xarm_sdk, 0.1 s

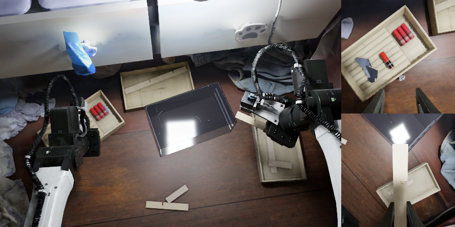R 332 -243 208, 16 19 -97, 82 -57 2, 17. L 397 220 116, 43 -3 -90, -11 -99 -2, 43. Camera 143 26 967, 32 -5 -95, -14 -99 0
right.set_servo_cartesian([332.0, -243.3, 207.6, 178.8, -14.3, 55.8])
right.set_gripper_position(157)
left.set_servo_cartesian([397.1, 219.8, 116.5, -178.8, -25.6, -6.7])
left.set_gripper_position(391)

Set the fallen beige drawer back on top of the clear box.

right.set_servo_cartesian([306.5, -270.0, 203.8, 180.8, -14.6, 55.7])
right.set_gripper_position(99)
left.set_servo_cartesian([445.7, 199.2, 113.4, -179.4, -40.2, -2.9])
left.set_gripper_position(328)
